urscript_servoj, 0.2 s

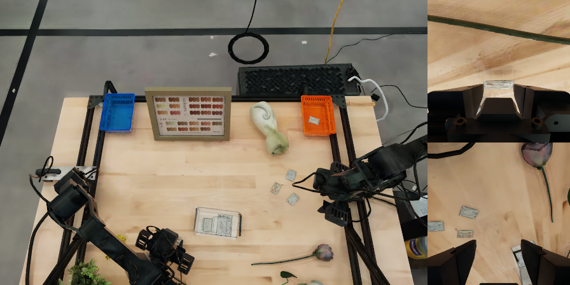R joints 24 46 45 -68 -1 45, -71 -308 165, -15 31 -94, -92 30 24, 49. L joints -40 126 82 -58 -37 -108, -163 131 29, 55 -28 -79, 45 89 1, 39. Camera -275 -10 1047, 40 2 -91, 1 -100 -1
servoj([0.4268, 0.8073, 0.7935, -1.1884, -0.0177, 0.7808]) # right
rq_move(98) # right
servoj([-0.7032, 2.2037, 1.4392, -1.0057, -0.6423, -1.8890]) # left
rq_move(130) # left

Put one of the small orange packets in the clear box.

rq_move(100) # right
servoj([-0.6630, 2.1281, 1.5353, -1.1541, -0.5586, -1.9612]) # left
rq_move(255) # left
